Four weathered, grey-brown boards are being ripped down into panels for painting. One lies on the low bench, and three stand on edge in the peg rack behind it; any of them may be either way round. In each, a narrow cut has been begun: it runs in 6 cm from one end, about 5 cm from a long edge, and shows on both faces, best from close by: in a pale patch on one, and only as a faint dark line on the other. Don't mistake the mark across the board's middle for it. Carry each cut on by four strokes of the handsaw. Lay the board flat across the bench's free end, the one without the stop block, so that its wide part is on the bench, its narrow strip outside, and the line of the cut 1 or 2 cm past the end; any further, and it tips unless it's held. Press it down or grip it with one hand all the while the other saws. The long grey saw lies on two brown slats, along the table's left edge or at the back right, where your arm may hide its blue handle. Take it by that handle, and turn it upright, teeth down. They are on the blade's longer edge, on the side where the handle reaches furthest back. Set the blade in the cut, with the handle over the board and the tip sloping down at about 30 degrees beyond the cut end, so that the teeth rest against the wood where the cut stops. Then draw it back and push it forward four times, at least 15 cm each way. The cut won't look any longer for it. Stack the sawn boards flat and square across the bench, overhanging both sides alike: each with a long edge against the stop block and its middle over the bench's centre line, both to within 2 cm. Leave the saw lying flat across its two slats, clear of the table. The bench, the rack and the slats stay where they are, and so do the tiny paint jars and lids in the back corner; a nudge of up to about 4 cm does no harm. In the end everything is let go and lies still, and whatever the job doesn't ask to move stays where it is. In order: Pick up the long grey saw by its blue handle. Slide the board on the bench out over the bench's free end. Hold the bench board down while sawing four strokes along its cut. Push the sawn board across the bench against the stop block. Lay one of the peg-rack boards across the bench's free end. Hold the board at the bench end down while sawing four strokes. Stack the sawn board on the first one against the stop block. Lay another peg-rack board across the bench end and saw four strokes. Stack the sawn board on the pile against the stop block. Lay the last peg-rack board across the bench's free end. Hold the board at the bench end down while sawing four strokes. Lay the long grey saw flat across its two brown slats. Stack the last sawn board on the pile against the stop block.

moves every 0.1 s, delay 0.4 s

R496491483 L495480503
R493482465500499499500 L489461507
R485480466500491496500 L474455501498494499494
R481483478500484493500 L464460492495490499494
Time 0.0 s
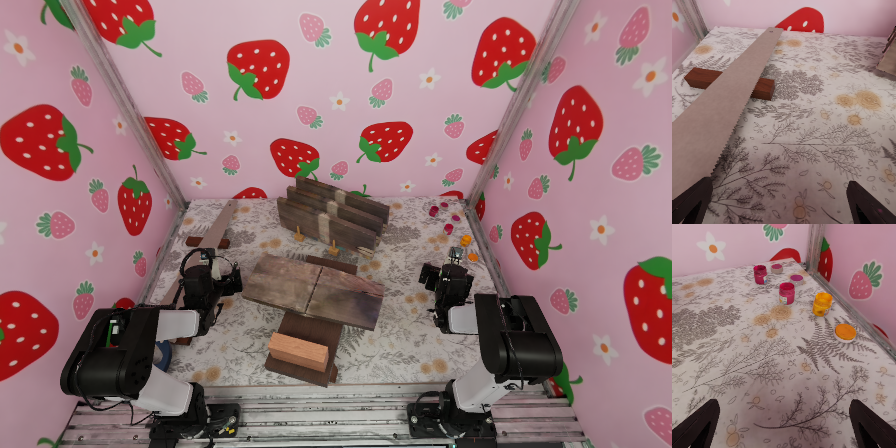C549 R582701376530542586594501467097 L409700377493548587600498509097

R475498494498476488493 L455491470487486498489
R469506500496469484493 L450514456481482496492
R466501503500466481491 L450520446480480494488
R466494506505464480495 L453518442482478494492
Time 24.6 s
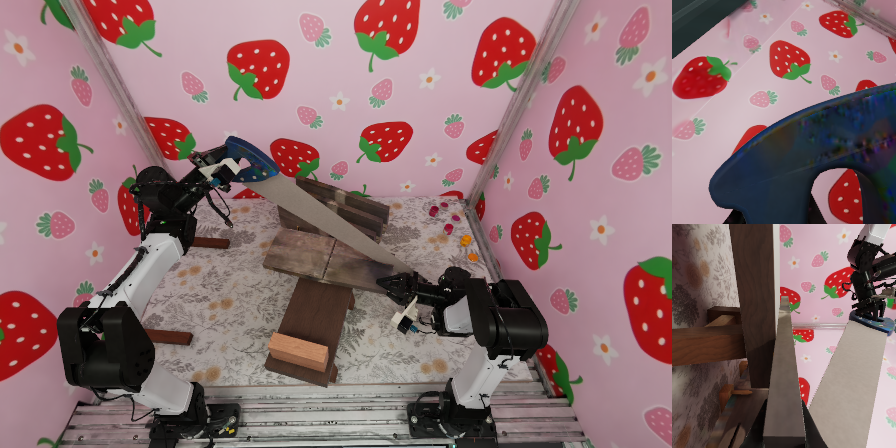C549 R526681353403501524499400500019 L442601395565472570552585486028

R499505496 L523513501507501503490
R499505496 L521514502506500502490
R499505496 L518512501504499501490
R499505496 L501499502505497501490
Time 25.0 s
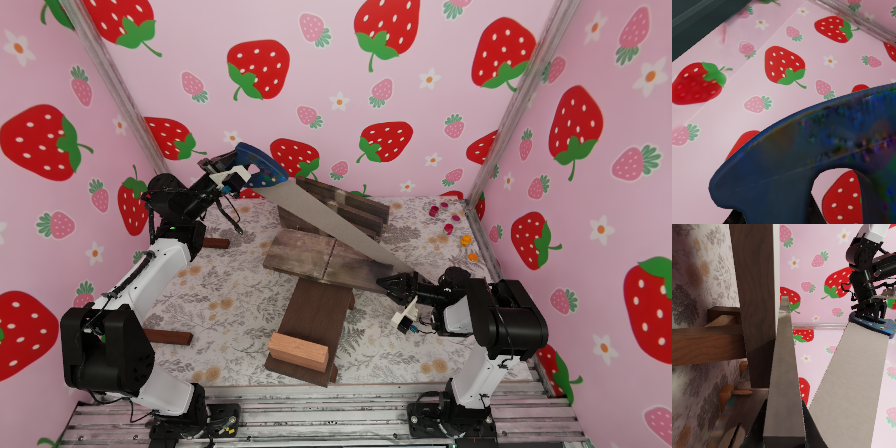C549 R526681353403501524499400500019 L448604393567471569551585487028

R499505496 L487488503506495502490
R499505496 L470479509505495502490
R499505496 L456472514505495502490
R499504496 L447466517504495503490
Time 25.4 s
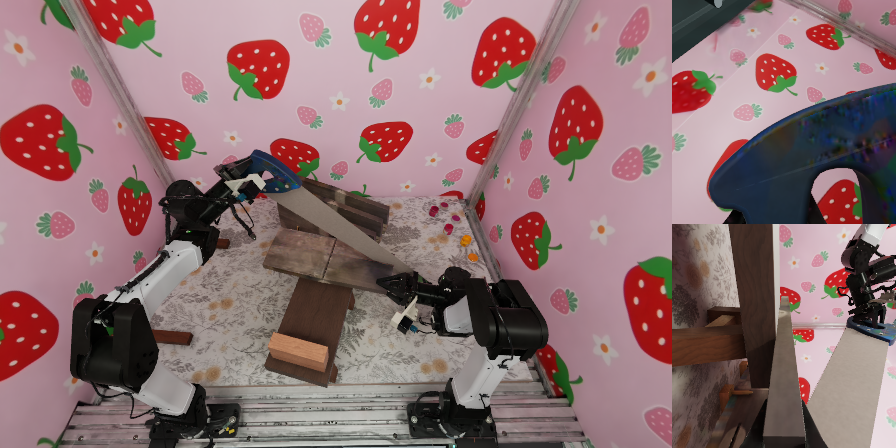C549 R526681353403501524499400500019 L455608393569470566550585486028

R499505496 L444467518503495503490
R499505496 L444468518502496503490
R499505496 L445470518501496502490
R499505496 L447472518500496502490
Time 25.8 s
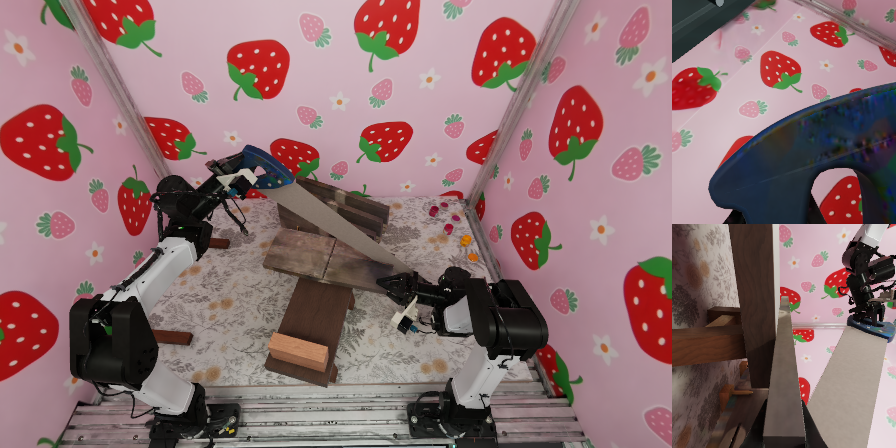C549 R526681353403501524499400500019 L448605396568470567551585487028

R499505496 L449475518499497502490
R499505496 L461482513498499501490
R499504496 L471489508497501499490
R499505496 L485497504497501499490
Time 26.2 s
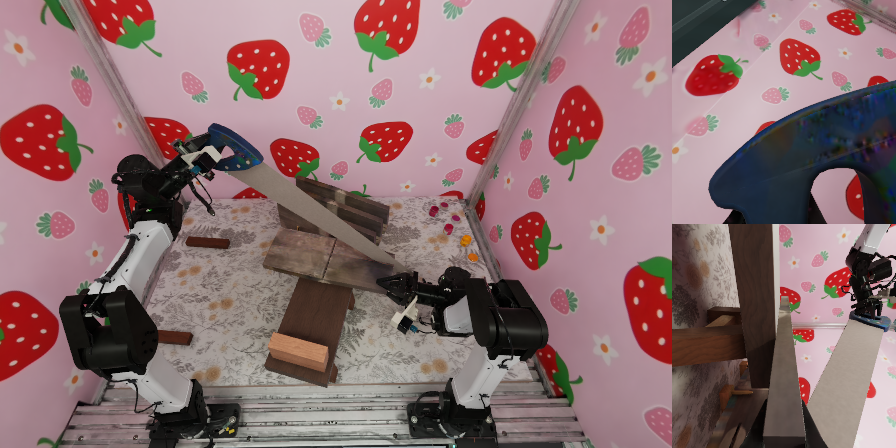C549 R526681353403501524499400500019 L431595401567470568551585488028

R499505496 L494500503
R499505496 L498499501
R499505496
R499505496
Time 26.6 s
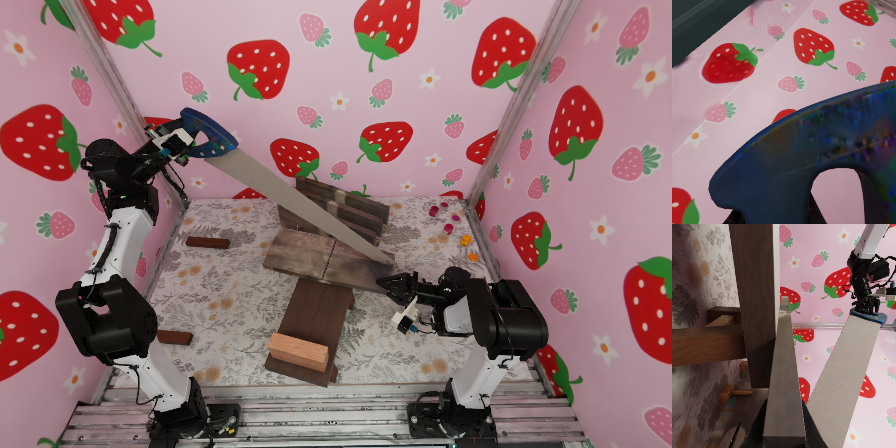C549 R526681353403501524499400500019 L419589405566471569551585487028

R499505496
R499505496
R499505496 L499502502
R499505496 L498504502
R499505496 L499505503
